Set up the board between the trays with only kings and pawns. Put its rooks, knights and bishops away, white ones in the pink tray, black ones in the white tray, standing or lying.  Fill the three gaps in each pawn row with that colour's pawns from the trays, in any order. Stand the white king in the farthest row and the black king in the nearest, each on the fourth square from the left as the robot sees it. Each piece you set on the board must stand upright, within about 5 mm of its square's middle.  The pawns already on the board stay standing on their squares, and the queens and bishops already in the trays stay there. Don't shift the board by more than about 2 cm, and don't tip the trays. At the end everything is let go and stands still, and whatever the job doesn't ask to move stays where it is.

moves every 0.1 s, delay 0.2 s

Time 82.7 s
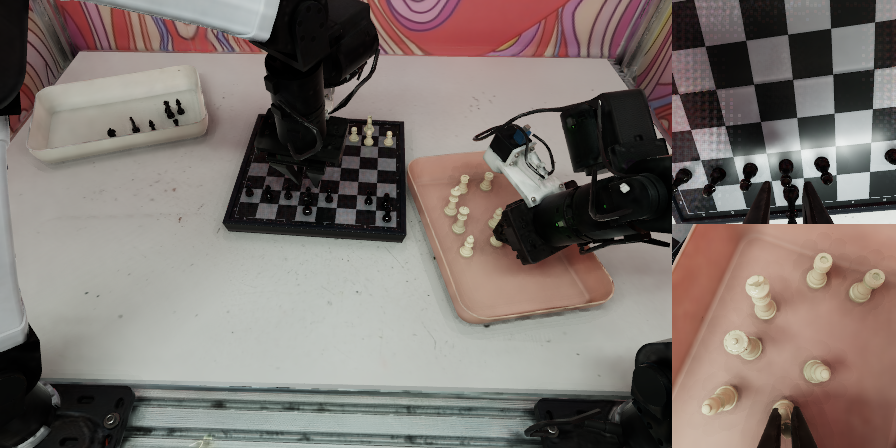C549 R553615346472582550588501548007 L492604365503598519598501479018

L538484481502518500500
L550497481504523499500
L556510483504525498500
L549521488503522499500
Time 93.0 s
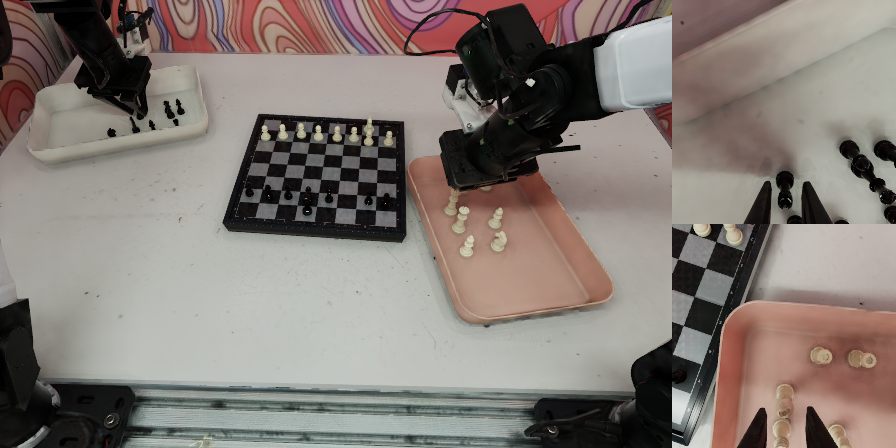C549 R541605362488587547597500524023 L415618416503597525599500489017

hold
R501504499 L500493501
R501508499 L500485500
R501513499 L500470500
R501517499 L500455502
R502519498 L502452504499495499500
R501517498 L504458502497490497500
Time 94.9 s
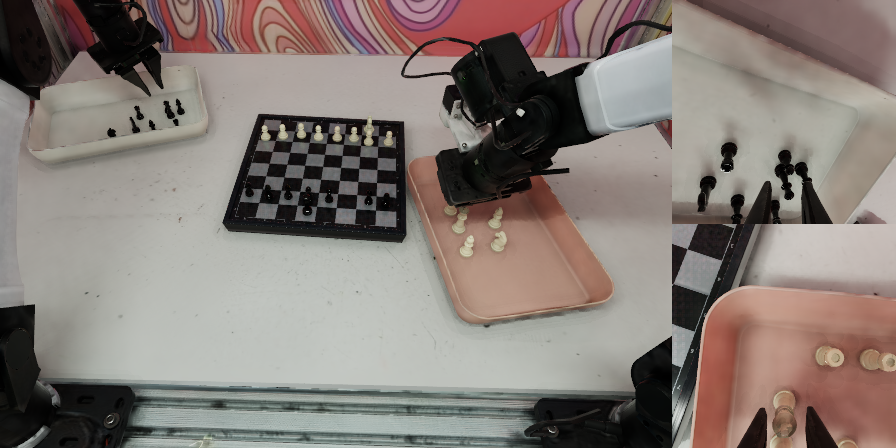C549 R541612362488587548597500524023 L423610421515597517573477565017

L504498502500497498500
L503498501
L503497501
L503497501
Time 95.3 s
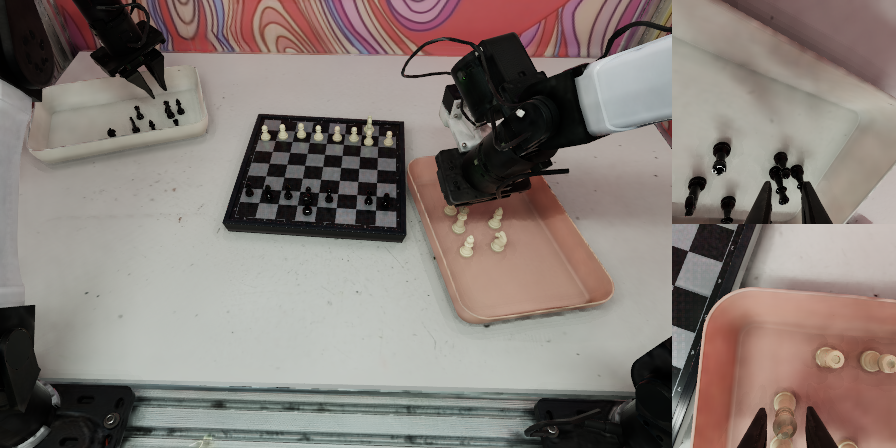C549 R541612362488587548597500524023 L424611422516597517570476567017

L503497500
L503497500
L502497500
L502498500
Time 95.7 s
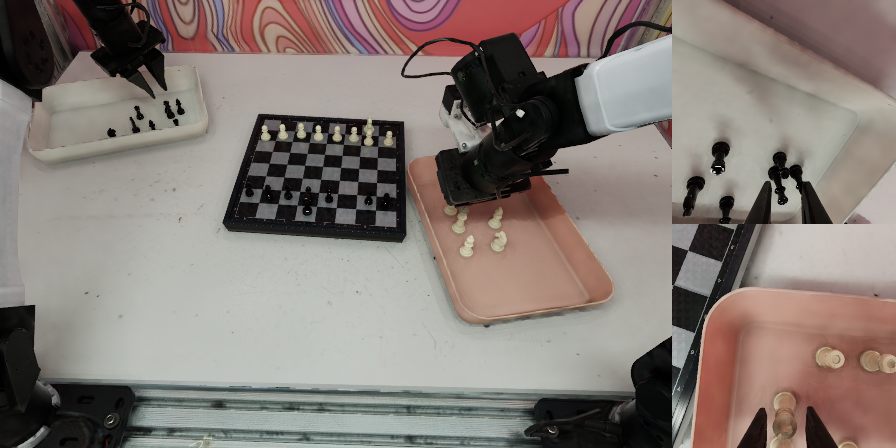C549 R541612362488587548597500524023 L424611422517597518569476568017

L502498500
L502499499
L502500499
L502501499
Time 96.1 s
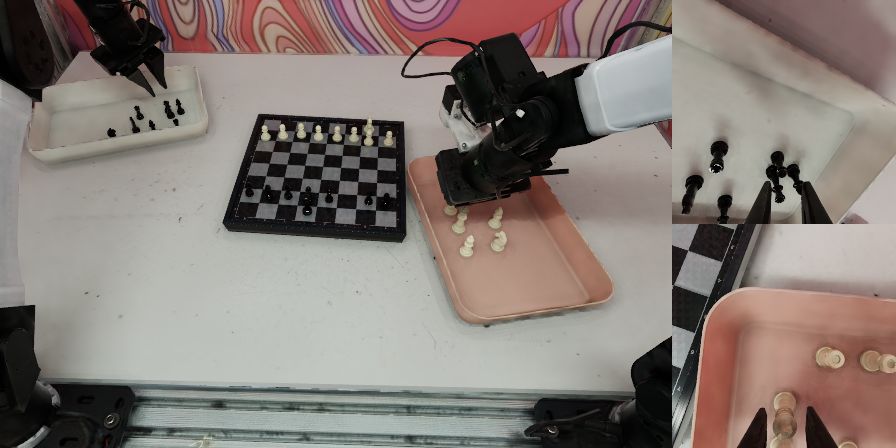C549 R541612362488587548597500524023 L424610422517597518569475568017

hold
hold
hold
hold
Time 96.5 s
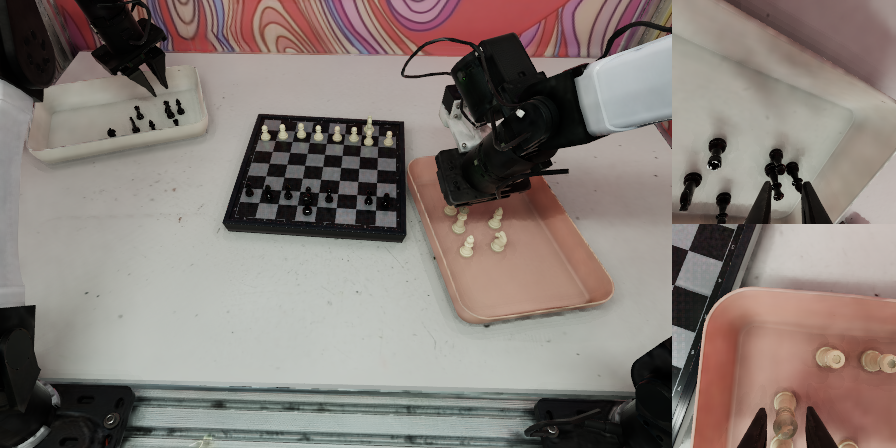C549 R541612362488587548597500524023 L425610422517597518569476568017

R500500499500500500495
R500500499500500500495
R501500499500500499494
R500499500500501500494
R500499500500501500494
R500499500500501500494
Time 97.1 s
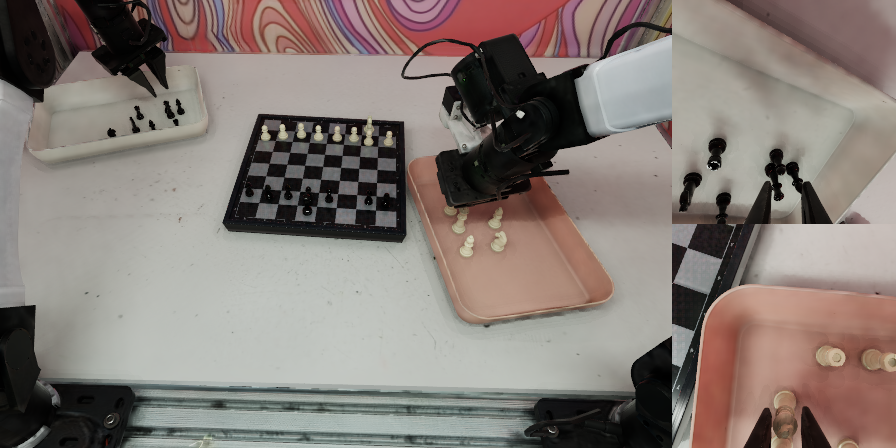C549 R541612361488587547597500524015 L425610422517597518569476568017

R500499500500500500495
R501499500500500500495
R500499500500500500495
R500499500500500500495
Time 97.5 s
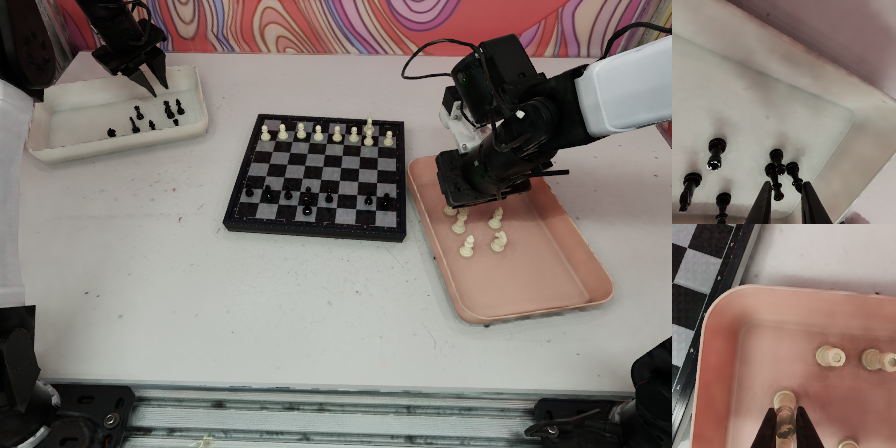C549 R541612361488587547597500524012 L425610422517597518569476568017

R501490500500500500507 L500501500
R500480500 L501503500
R499458501 L502506500
R497437505 L503509500
